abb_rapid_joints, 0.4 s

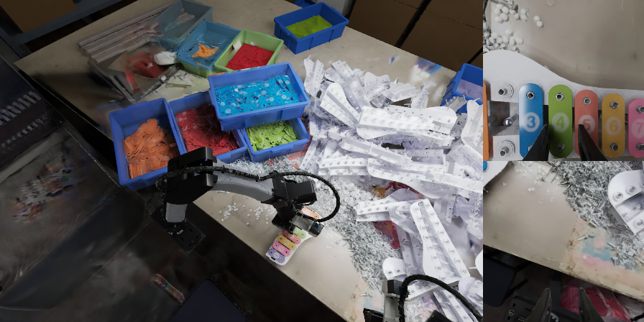R joints -4 45 48 -72 -11 -26, 161 -290 146, 36 16 -92, 40 -91 0, 29. L joints -45 107 70 -32 20 38, 249 -22 43, -1 -47 -88, -100 -5 4, 30. Camera -8 -3 823, 39 32 -87, 64 -77 0
T_ROB_R: MoveAbsJ [-4.1,45.0,48.2,-72.3,-10.8,-25.8], vmax, fine, tool0;
T_ROB_R: g_MoveTo 28.7;
T_ROB_L: MoveAbsJ [-45.1,107.1,70.0,-32.2,20.1,37.6], vmax, fine, tool0;
T_ROB_L: g_MoveTo 29.7;

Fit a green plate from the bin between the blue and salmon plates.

T_ROB_R: g_MoveTo 28.2;
T_ROB_L: MoveAbsJ [-45.1,105.3,73.9,-38.0,19.4,37.3], vmax, fine, tool0;
T_ROB_L: g_MoveTo 28.3;
